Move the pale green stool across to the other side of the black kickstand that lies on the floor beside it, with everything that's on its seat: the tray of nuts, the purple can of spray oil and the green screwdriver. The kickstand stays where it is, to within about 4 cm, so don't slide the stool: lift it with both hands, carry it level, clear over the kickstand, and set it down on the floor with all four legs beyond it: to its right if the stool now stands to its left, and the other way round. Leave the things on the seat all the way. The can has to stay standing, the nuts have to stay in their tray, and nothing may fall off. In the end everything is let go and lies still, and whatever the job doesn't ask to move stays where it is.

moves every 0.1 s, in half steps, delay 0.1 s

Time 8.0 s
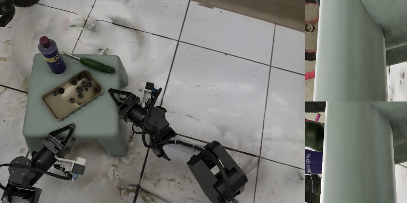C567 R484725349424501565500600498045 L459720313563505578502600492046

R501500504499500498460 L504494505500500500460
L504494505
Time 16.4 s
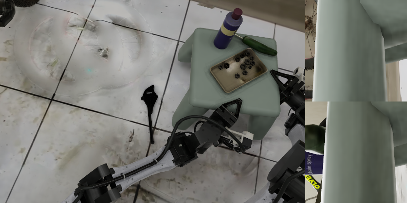C567 R614713366435499576498600499045 L585708332570507571498600492046

R498510494509494496490 L505522496511502494490
R497520492503496498490 L503524498508502497490
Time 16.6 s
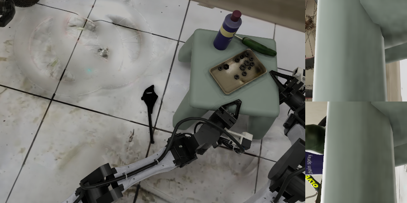C567 R614714366434498575498600501045 L585709332570505571499600494046

R497524490 L503526498505502496490
R497518490502498499490 L502518496503504498490
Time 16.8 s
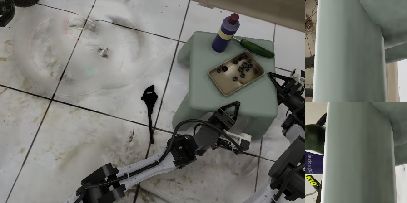C567 R614718366433498574499600501045 L585713332570505572499600494046

R499516488500498500490 L502516496
R499520488499498498490 L503518498502504499490
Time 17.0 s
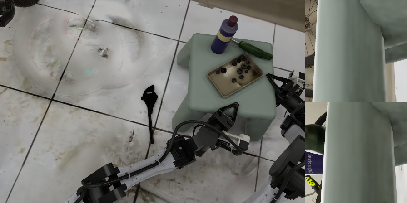C567 R614721366433499574498600500045 L585716332570506572499600493046

R499524488499498498490 L503520498500504497490
R499526488 L503524498
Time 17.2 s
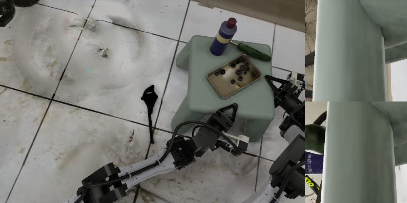C567 R614723366433500575498600499045 L585718332570507571499600492046

R499526488500498500490 L503524498502504499490
R499528488 L503526498
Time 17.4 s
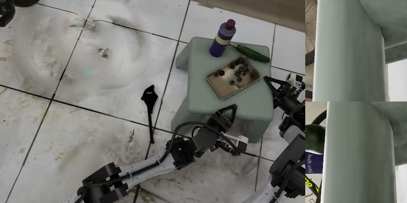C567 R614725366433500574498600499045 L585719332570507571499600492046

R499534488 L503528498
R499536488 L503530498
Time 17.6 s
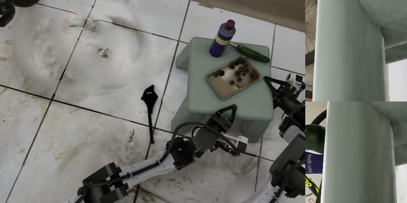C567 R614725366433500574499600499045 L585720332570506571499600492046

R501522487 L503516498
R498510487 L502502496
